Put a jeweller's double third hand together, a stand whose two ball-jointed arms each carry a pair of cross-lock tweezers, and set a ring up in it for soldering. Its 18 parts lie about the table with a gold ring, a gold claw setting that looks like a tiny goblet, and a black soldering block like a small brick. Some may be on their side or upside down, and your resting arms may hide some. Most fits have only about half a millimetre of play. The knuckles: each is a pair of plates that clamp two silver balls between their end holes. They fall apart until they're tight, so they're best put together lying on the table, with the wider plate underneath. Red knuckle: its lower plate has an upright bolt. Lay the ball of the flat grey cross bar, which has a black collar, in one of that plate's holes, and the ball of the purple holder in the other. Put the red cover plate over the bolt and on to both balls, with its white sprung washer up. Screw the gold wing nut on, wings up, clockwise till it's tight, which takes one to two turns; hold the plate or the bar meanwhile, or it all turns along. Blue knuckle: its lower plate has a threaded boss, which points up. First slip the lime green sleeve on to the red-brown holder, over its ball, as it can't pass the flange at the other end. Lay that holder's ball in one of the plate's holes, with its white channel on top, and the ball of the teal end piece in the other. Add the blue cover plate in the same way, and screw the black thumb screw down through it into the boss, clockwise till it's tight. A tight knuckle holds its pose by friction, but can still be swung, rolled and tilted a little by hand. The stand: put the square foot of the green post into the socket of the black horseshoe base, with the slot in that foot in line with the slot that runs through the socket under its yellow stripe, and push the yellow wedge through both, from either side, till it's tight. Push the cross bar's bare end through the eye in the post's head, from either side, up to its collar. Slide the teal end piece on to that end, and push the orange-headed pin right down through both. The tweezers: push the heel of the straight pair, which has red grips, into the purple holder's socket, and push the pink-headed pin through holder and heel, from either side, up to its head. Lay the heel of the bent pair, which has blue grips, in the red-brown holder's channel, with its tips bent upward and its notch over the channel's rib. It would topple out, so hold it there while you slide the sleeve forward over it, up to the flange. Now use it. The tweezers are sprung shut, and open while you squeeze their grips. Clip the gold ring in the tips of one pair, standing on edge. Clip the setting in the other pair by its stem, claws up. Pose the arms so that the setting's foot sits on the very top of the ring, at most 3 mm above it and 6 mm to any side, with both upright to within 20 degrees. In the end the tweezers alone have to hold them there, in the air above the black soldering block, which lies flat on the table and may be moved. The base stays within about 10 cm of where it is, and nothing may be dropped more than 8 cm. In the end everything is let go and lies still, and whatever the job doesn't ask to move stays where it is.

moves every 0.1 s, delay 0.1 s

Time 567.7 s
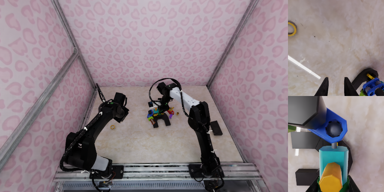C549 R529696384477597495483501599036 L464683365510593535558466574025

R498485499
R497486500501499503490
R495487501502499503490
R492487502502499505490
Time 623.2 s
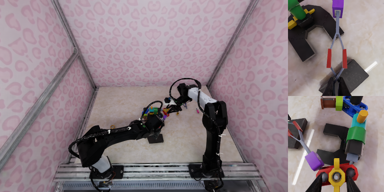C549 R541688379434574485480502598037 L519694344533584543580499441010

R495494504504501501500
R495495503504501500500
R496495502503501500500
R497495502503501500500
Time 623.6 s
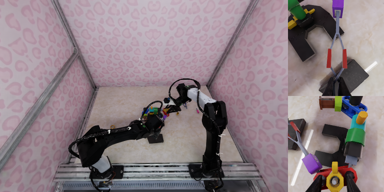C549 R540689379433573486480501598037 L519694344533584543580499441010

R499495502503501500500
R499494502503501500500
R499494502503501500500
R500494502503501500500
R500495502503501499500
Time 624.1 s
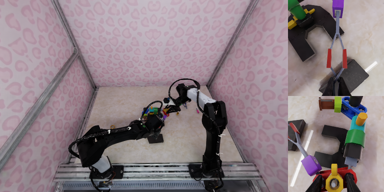C549 R540689379433573486480501598037 L519694344533584543580499441010

R500495502503501499500
R500495502
R501496501
R502499501
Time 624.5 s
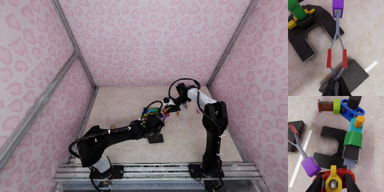C549 R539687379433573488481499598037 L519694344533584543580499441010

R502501501
R501502500
hold
R500501500500500500464
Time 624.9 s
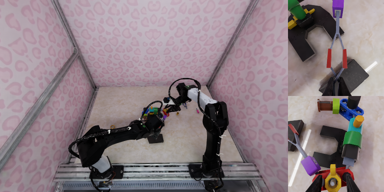C549 R540687380433574489481498598037 L519694344533584543580499441010

R500501500500500500464
R500501500500500500481
R500501500500500500481
R500501500499500500481
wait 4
L502499505
L503499509501501499490
L503499509
L506499510501502498490
L507498513502503498490
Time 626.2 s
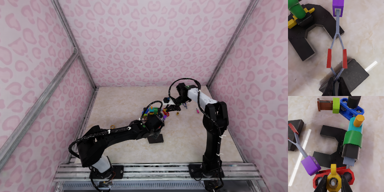C549 R540687379434574489481498598021 L518695344532584543580499441010

L508498514502503498490
L508496514504502497490
L509493515505502496490
L509492515506502496490
